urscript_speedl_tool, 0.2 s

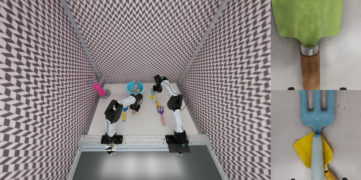R 237 771 603, -5 98 17, 99 6 -10, 50. L -18 845 398, 0 100 0, 89 0 -46, 50. Camera 888, -1 77 64, 100 2 0

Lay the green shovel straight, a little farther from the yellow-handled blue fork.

speedl(in_tool([0.002, -0.001, 0.000, 0.00, 0.01, 0.00]), a=5) # right
rq_move(117) # right
speedl(in_tool([-0.003, -0.005, 0.052, 0.00, -0.01, -0.01]), a=5) # left
rq_move(117) # left
